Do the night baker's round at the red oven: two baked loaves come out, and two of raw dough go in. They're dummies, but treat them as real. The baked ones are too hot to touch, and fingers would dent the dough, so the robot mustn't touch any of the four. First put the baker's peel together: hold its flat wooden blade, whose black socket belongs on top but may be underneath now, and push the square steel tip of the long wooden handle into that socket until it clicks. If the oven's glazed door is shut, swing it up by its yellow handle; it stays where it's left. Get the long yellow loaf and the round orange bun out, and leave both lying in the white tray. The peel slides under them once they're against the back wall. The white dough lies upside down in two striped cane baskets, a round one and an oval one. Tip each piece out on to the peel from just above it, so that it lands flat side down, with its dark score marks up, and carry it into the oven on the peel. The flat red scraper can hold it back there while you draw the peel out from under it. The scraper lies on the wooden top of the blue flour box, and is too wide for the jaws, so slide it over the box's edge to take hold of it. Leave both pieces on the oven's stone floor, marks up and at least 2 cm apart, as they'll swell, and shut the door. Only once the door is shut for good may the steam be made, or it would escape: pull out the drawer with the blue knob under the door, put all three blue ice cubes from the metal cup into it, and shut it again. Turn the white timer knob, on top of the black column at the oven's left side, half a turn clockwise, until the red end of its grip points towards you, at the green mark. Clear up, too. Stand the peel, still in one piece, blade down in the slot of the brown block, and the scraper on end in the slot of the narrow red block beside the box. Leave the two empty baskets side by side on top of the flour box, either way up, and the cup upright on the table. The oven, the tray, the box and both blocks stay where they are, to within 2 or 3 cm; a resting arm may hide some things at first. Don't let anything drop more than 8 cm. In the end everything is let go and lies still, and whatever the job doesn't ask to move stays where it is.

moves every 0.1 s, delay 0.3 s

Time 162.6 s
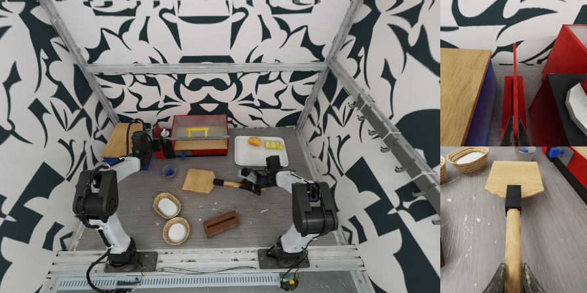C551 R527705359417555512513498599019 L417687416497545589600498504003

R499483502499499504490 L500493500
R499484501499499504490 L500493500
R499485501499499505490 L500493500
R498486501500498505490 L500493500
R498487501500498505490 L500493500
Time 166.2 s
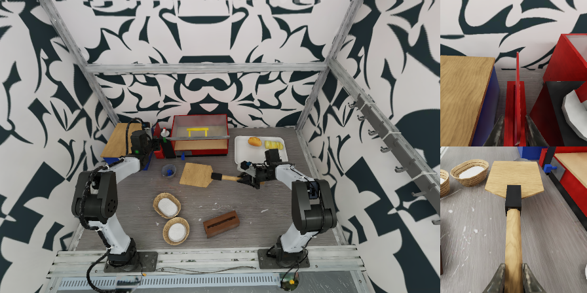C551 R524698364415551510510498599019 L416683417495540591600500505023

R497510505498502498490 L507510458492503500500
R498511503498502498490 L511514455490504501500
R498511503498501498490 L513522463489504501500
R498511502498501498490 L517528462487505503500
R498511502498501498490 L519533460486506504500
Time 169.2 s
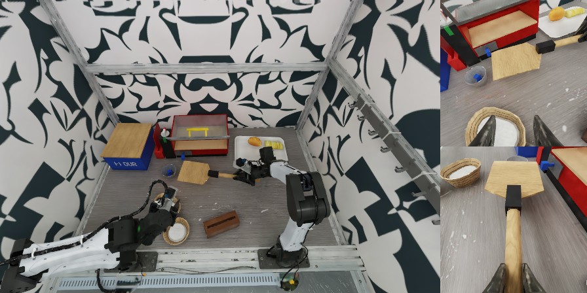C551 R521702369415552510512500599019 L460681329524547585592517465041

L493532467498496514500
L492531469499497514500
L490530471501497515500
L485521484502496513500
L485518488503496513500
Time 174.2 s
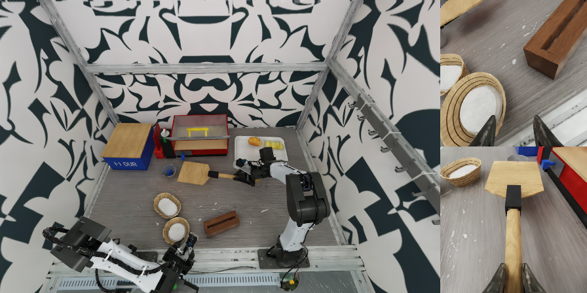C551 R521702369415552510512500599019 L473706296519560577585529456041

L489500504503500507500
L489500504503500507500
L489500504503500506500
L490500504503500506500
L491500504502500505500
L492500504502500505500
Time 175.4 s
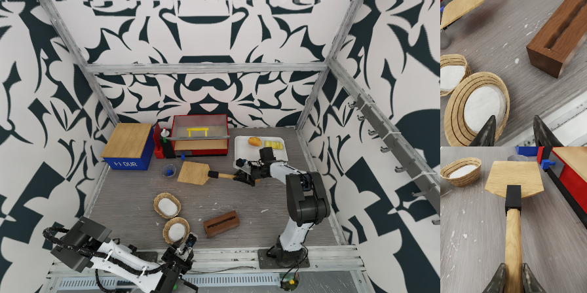C551 R521702369415552510512500599019 L472706297518560578584532456041

L494501503501500503500
L495501502501500503500
L495502505501500503500
L496503507501500503500
L497506511501500503500
L499508513
L500508513
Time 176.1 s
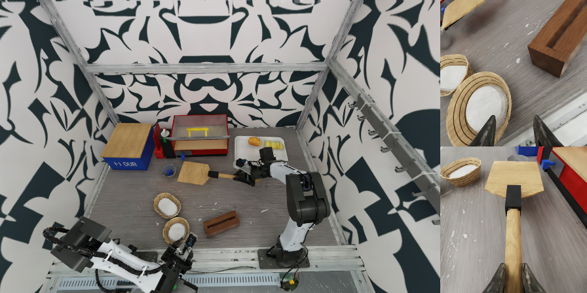C551 R521702369415552510512500599019 L471706297517560578584533456041

L502506511
L504504510
L504503510
L503502510
L502501508
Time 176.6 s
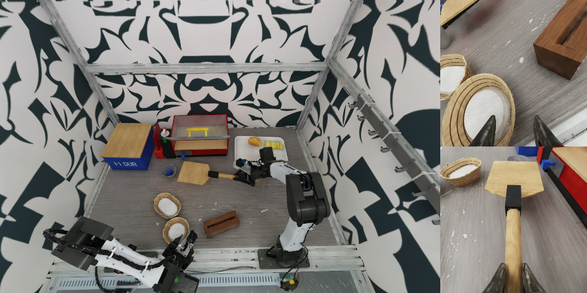C551 R521702369415552510512500599019 L470710300515561578583535457041

L502500507
L502498506
L501498505
L500497504
L500497504
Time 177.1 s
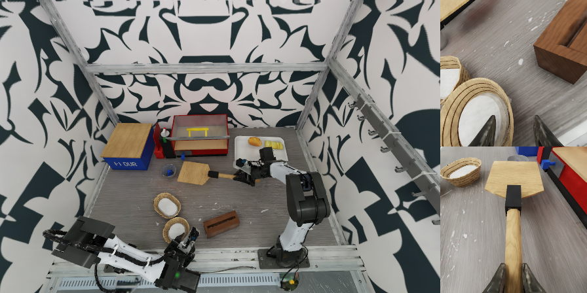C551 R521702369415552510512500599019 L471712303515561578583535456041

L499497504
L499497504
L499497504
L499497504
L499497504
L498497504
L498497504
L499497504
L499497504
L499497504
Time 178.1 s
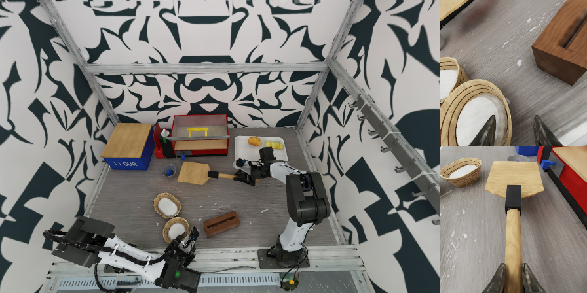C551 R521702369415552510512500599019 L472712303516561578582535456041

L499496503
L499496503
L499497503
L499497503
L500497503
L499497503
L499497503503500499460
L499497503503500499460
L499497503503500499479
L499497503502500499495
L499497503502500499495
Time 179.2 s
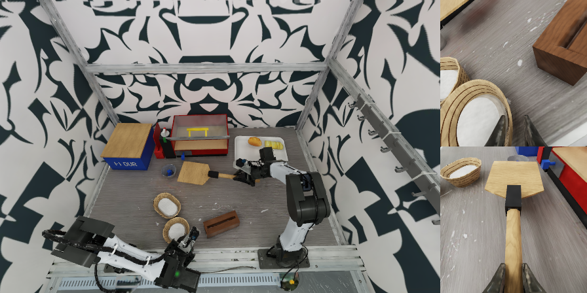C551 R521702369415552510512500599019 L472712303516561578582535456013

L499497503502500499495
L499497503
L499497503
L499495503
L499492503
L499481503
L499471503
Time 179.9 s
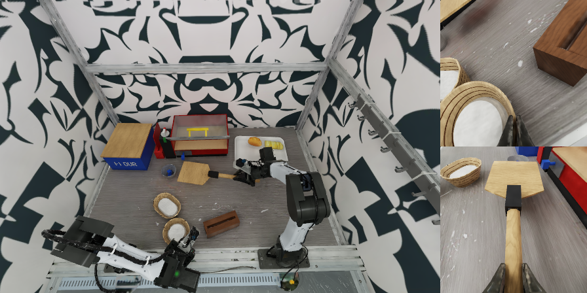C551 R521702369415552510512500599019 L472711303516561578583535456006

L500459504
L502452506
L503453517501498499495
L504457528501497498495
L508466536500496496495
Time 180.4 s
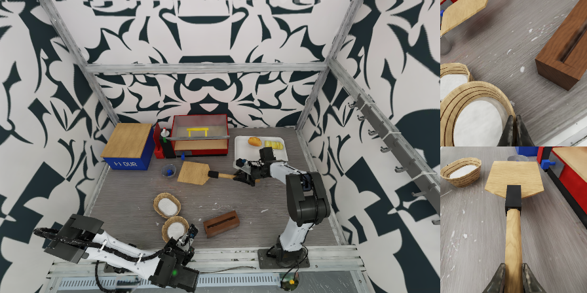C551 R521702369415552510512500599019 L472704303518561577584532455006

L514473537500497494495
L520479534499499492495
L526479534498500489495
L530476535497500486495
L533474535497500485495
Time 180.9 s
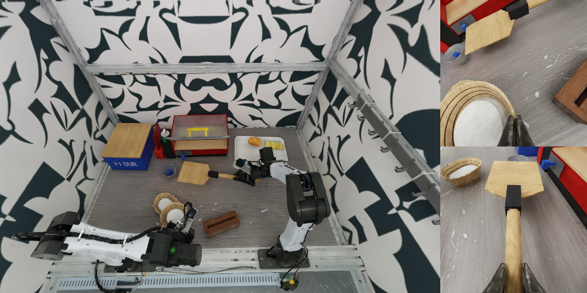C551 R521702369415552510512500599019 L472692315513560579589528464006

L535472536497500483495
L536473537497500483495
L534476537498500484495
L534475537498500483495
L535473538498500483495
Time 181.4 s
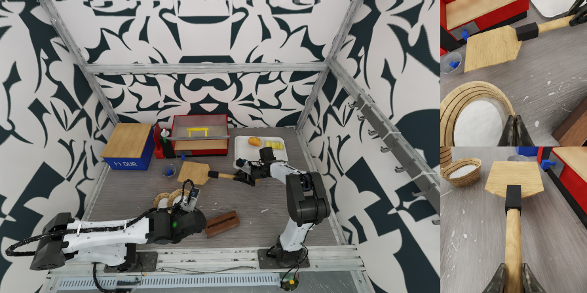C551 R521702369415552510512500599019 L476687330514562577594517470005

L535471539499499482495
L535470540499499481495
L534470541499499481495
L533470541499499482495
L533469541500498481495
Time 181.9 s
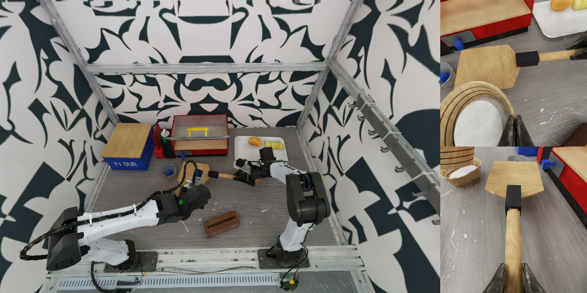C551 R521702369415552510512500599019 L483682345516564575597503476005

L532470537500499482495
L529472534501499483495
L526473529501499484495
L521476520502500486495
L520477518502500487495
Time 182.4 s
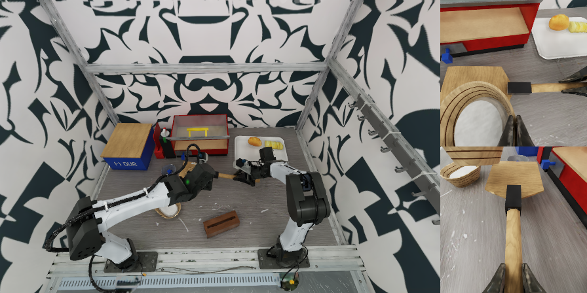C551 R521702369415552510512500599019 L489678360520565573598490482005

L519477517503500488495
L519477519503499488495
L517478518503499489495
L516478517503500489495
L515478516503500489495
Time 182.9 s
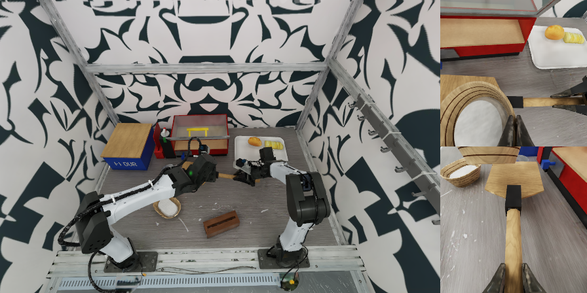C551 R521702369415552510512500599019 L493676366522565572597483485005

L514479514503500490495
L514480513503500490495
L514480513503500491495
L513481512503501491495
L512482510503501492495
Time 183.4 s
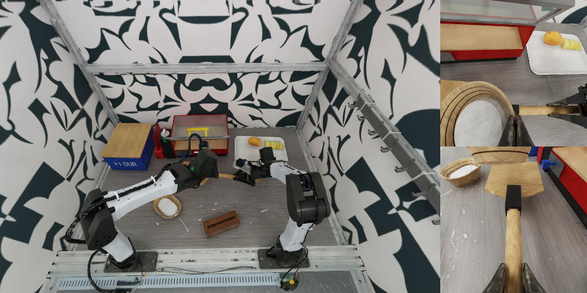C551 R521702369415552510512500599019 L494674369524565572597479487005

L511482508503501492495
L512482508504501493495
L512482508504501493495
L512482508504501493495
L512481508504501493495
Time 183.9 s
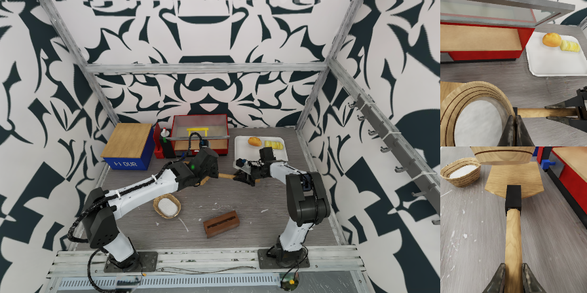C551 R521702369415552510512500599019 L495674370524565572597478488005

L512481508504501492495
L510483507504501493495
L509487506503501494495
L508487506503501494495
L508487506503501494495
L508487506503501494495
L508486506503500494495
L508487506503500494495
L508486506504500494495
L507487506504501495495
L507487506504501495495
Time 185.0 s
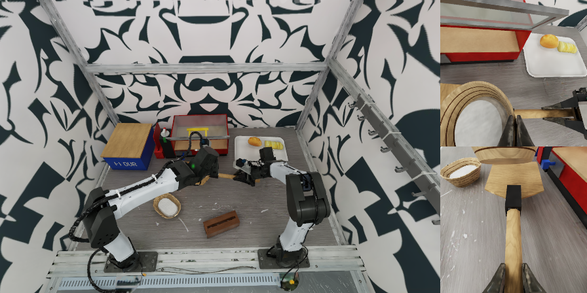C551 R521702369415552510512500599019 L496673371525565572596476488005

L507487506504501495495
L507487506504501495495
L507487506504501495495
L507488506503501495495
L506490505502501496495
L504492503502500497495
L503494502
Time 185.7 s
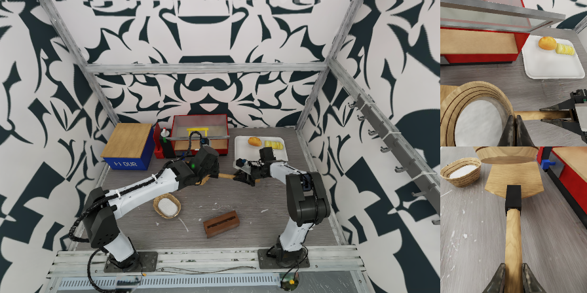C551 R521702369415552510512500599019 L496672371527563573596474487005

L502496501
L502497501
L502497501
L502497501
L502497501
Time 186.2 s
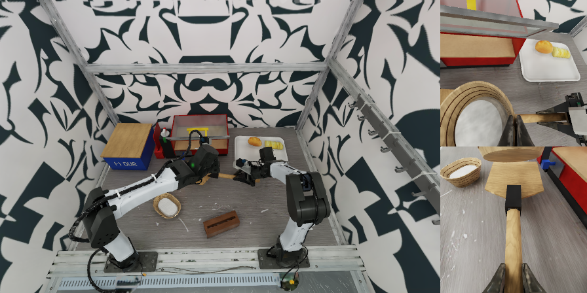C551 R521702369415552510512500599019 L497670372528561574595472487005

L502497501
L502497500
L501497500
L501498500
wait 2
L500499500500501497495
L498500501499501495495
L494503502498501489495
L489507501496502485495
L485509499494503479495
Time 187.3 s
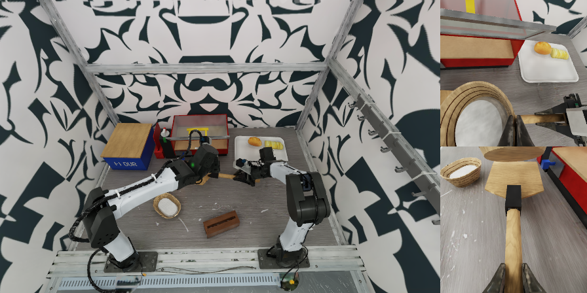C551 R521702369415552510512500599019 L498670373529561574595471486005

L486501498495504474495
L490494498496504470495
L493492497497505469495
L495492497497506468495
L495493497497506468495
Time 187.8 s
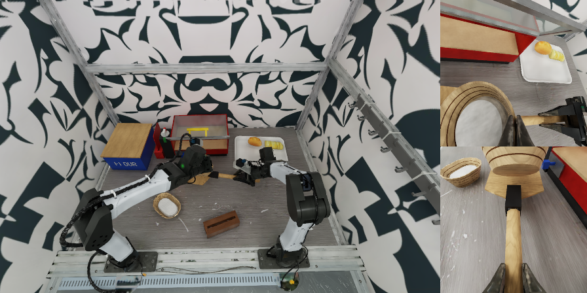C551 R521702369415552510512500599019 L491676375539559570588454490005

L495491497497506469495
L496488497498506470495
L497486495499506473495
L497486494500506475495
L496485493500506477495
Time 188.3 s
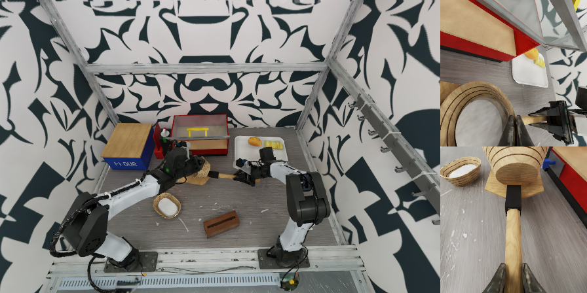C551 R521702369415552510512500599019 L485679377556548567569428494005

L495485492500506479495
L495487492499505480495
L494488491499505481495
L494489491499505482495
L493490492499505482495
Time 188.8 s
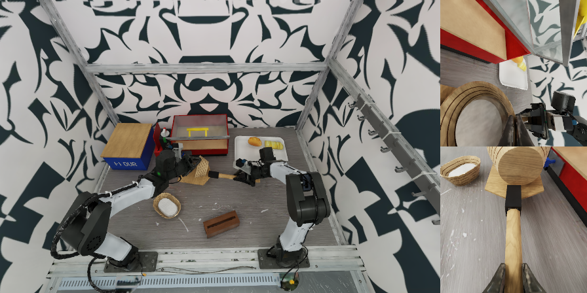C551 R521702369416553510512500599019 L480678378567533566548413495005

L493490493499505482495
L492492494499505482495
L492495494499505483495
L492498494498504483495
L493498493498504484495
